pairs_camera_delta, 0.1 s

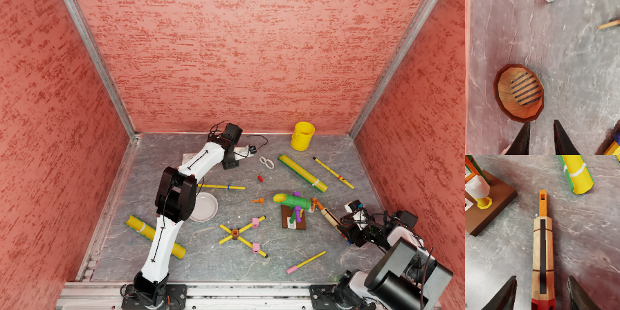R 421 259 860, -38 -3 92, 85 -40 34, 49. L -5 25 1015, 13 23 96, 25 93 -26, 25. Camera 883, 1 -63 -77

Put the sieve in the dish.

R: position x=+0 y=+0 z=+0 rotation rx=+0.1 ry=+0.0 rz=+0.0 | L: position x=-1 y=-1 z=+2 rotation rx=+0.4 ry=-0.4 rz=-0.3 grip=+1
